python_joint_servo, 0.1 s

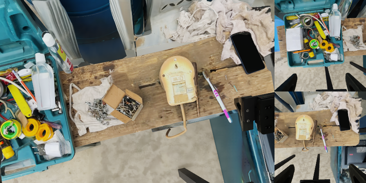R joints -14 77 98 -84 -6 -11, 273 -299 302, 47 -1 -88, -2 -100 -1, 94. L joints 13 78 98 -83 6 15, 282 299 298, 47 1 -89, -5 -100 -4, 84. Camera 245 -28 818, 19 -4 -98, -22 -98 0
right.servo_j([-0.236, 1.346, 1.719, -1.469, -0.101, -0.185])
right.gripper.move(0.094)
left.servo_j([0.230, 1.364, 1.711, -1.445, 0.097, 0.261])
left.gripper.move(0.084)

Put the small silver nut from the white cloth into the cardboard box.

left.servo_j([0.140, 1.393, 1.654, -1.374, 0.113, 0.436])
left.gripper.move(0.072)
